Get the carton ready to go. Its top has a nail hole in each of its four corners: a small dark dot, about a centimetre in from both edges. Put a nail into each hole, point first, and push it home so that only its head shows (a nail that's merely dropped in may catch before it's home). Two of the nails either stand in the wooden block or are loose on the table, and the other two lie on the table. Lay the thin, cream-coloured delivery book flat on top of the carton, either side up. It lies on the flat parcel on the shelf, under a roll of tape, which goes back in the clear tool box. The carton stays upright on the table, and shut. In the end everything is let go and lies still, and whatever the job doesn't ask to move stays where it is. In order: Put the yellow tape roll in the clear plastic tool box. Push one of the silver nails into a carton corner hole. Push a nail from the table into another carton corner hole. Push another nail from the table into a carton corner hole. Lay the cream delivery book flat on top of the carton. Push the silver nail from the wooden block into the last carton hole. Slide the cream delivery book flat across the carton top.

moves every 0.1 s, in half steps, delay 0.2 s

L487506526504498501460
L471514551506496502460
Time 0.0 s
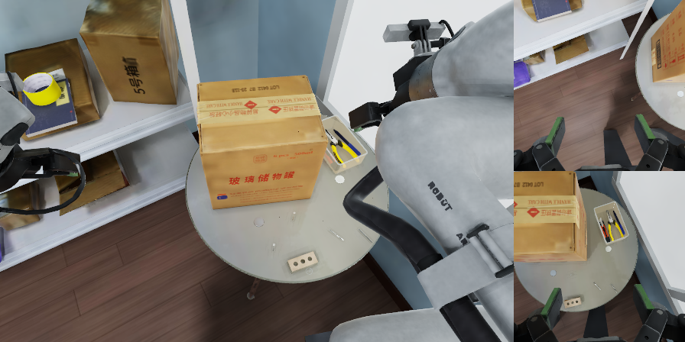C557 R558610348492588546599500516091e570565198 L417612320490589545598502518091e461564178

L458522574509494502460
L462522562506494502460
L459524567506492502462
L453520573509492502472
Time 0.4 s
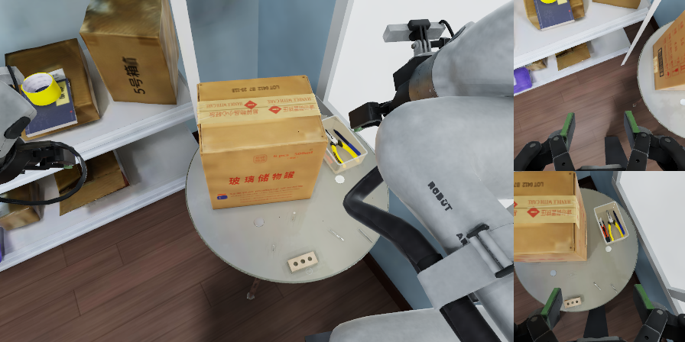C557 R558610348492588546599500516091e570565198 L414614328488587548598502519058e460560183

L449518582509490502481
L457512566507492501492
L456512570507492501500
L453510577509492502500
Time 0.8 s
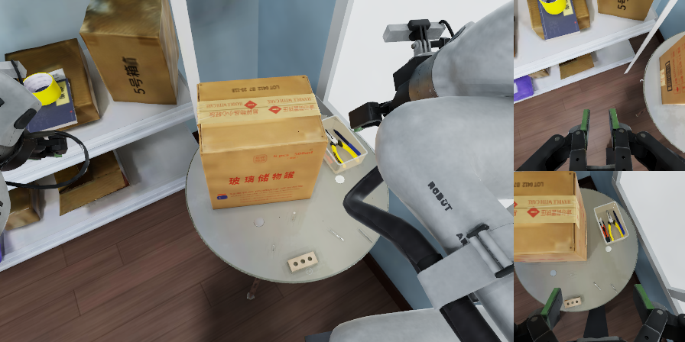C557 R558610348492588546599500516091e570565198 L409618337486584552598503522030e458552193

L448512586510490500500
L457510568507492501500
L456514573507492501500
L453512580509490502500
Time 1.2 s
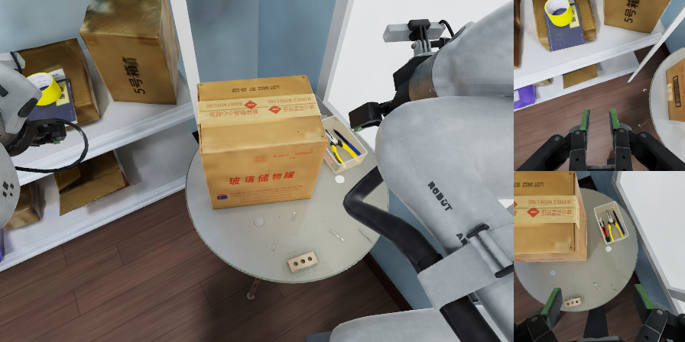C557 R558610348492588546599500516091e570565198 L403620347483582555597503524030e454546204

L450514590510490500500
L459512572507492501500
L457514576508492499500
L454514581510490500500
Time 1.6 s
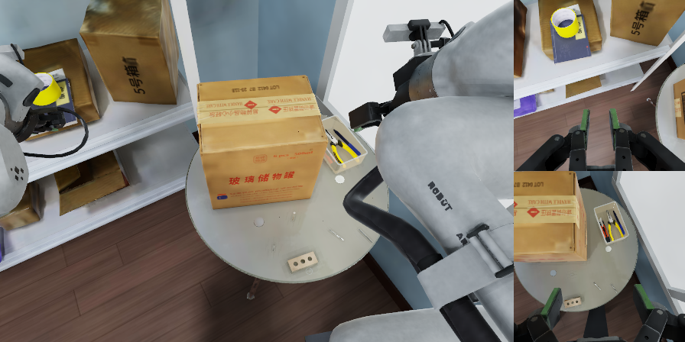C557 R558610348492588546599500516091e570565198 L398623356480579558596504527030e450541216

L450514590513490500500
L461510574508492499500
L460514578508492499500
L457512584511492499500
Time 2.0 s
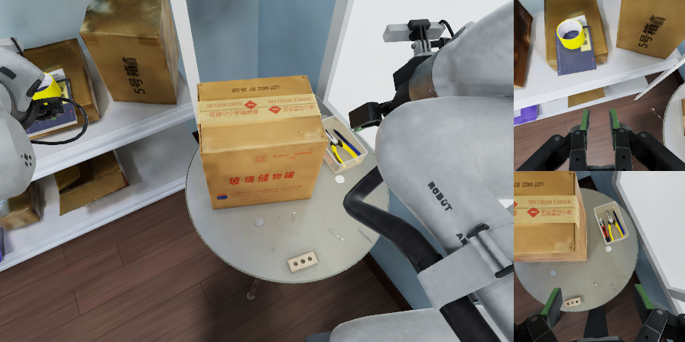C557 R558610348492588546599500516091e570565198 L392626366477576561595504531030e446539228

L454514594513490500500
L464512576510492500500
L461514579510492500500
L459514585512492502500
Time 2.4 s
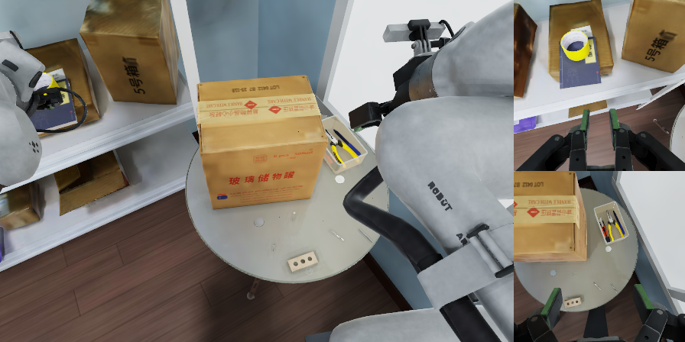C557 R558610348492588546599500516091e570565198 L386628376475573563594504534030e443539241

L453514593514492501500
L463512578510494500500
L460514581510494503500
L459514585510496503500
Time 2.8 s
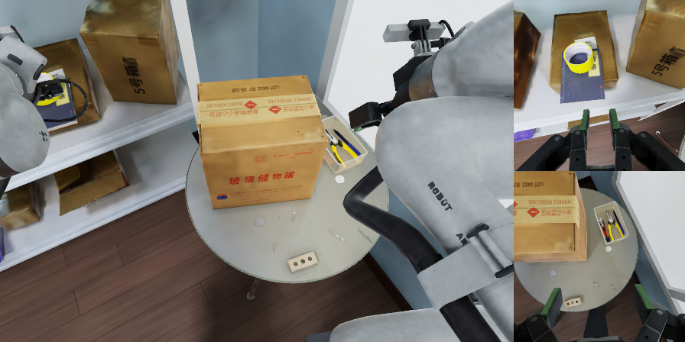C557 R558610348492588546599500516091e570565198 L381631385472570566593502538030e439541253

L454514594512494504500
L461510577510496503500
L458514580510496503500
L455514584510494503500
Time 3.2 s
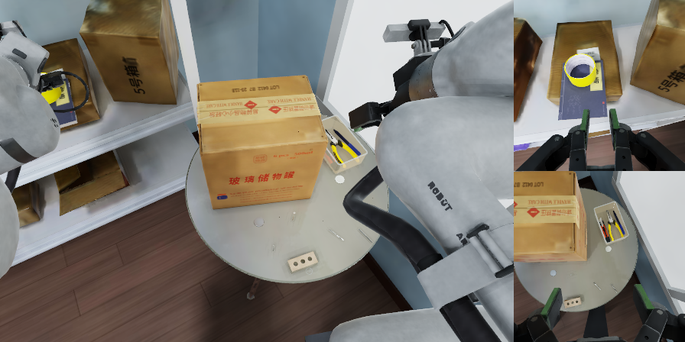C557 R558610348492588546599500516091e570565198 L376634396469567568592502540030e436544264

L448514592513494503500
L459510575510494503500
L457518578510494503500
L456522583513492503500
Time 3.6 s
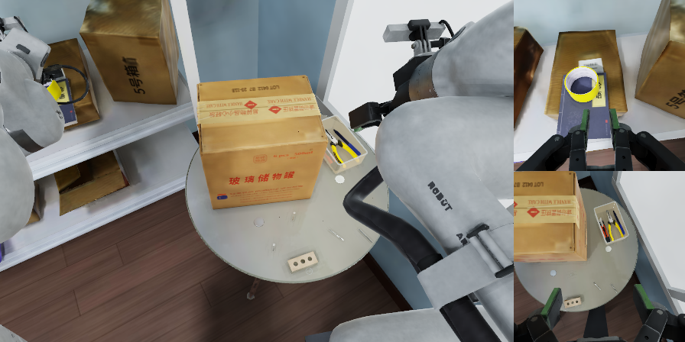C557 R558610348492588546599500516091e570565198 L370637405467564570591502542030e433549274

L455524587513492503500
L462520575512494502500
L468526564510494500500
L473526553507496501500
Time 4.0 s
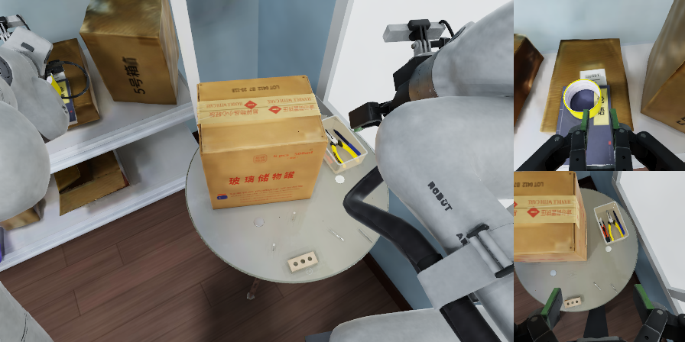C557 R558610348492588546599500516091e570565198 L365641415464560571590501544030e430556283

L477526544506496499500
L480522538506496499500
L481516533506496499500
L483512527506496499500
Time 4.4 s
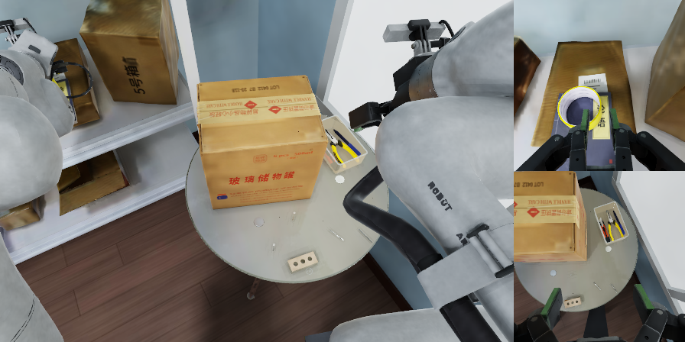C557 R558610348492588546599500516091e570565198 L363646420464560572590502544030e427561289

L483510525506496499500
L485508521506496499500
L484508520504496498500
L484508520504496498500
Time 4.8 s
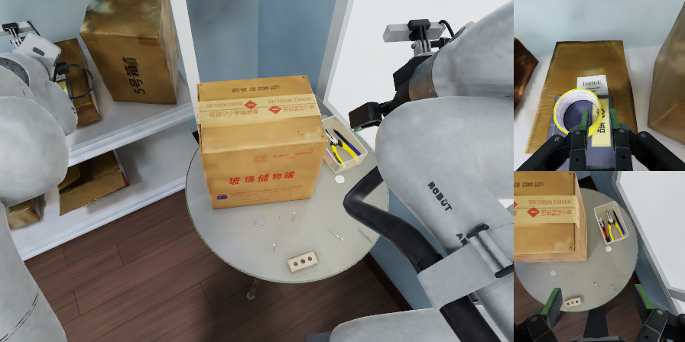C557 R558610348492588546599500516091e570565198 L362649423463559572590502544030e426564292

L486504517504496498500
L489500514504496498500
L491496511504498498500
L492494509504498498500
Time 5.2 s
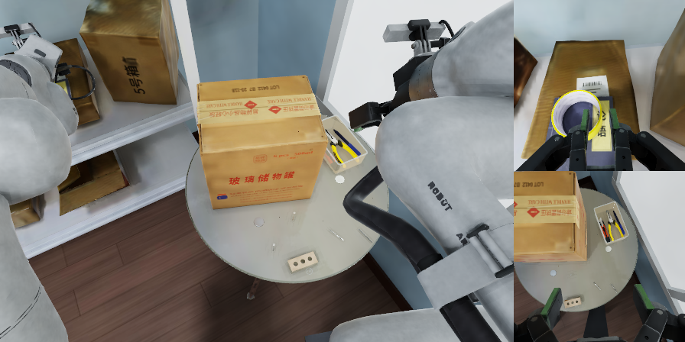C557 R558610348492588546599500516091e570565198 L361651424463559572589502545030e426566293

L494492508
L497494507
L498494506
L499498504
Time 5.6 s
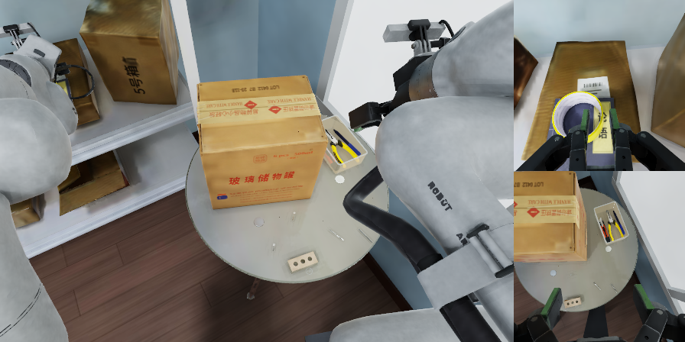C557 R558610348492588546599500516091e570565198 L360650424463558572589501545030e425566294

hold
hold
hold
hold
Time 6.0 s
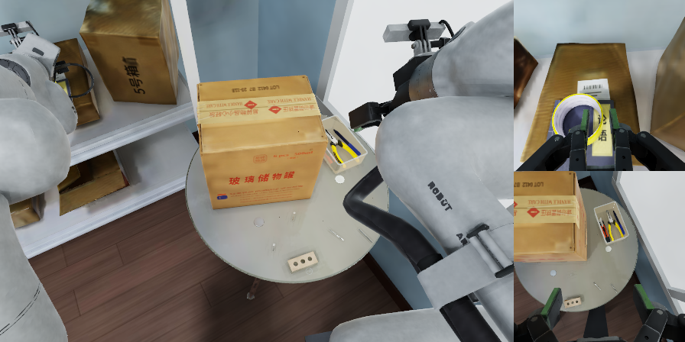C557 R558610348492588546599500516091e570565198 L360650425463558572589500546030e425567294

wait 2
L498514509
L497528516
L497528516
L495532519
L494528521
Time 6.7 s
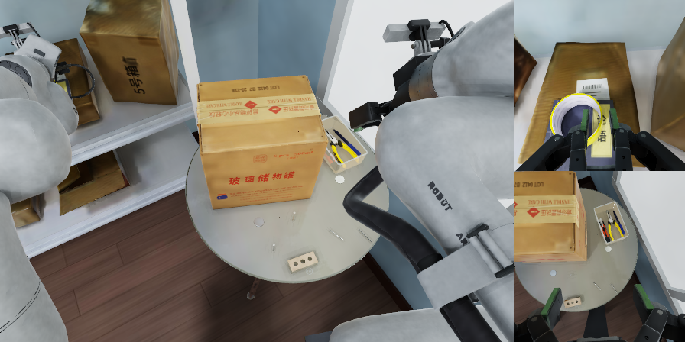C557 R558610348492588546599500516091e570565198 L360652426463558572589500546030e424568295

L493520518
L495518516
L493514515
L494514513
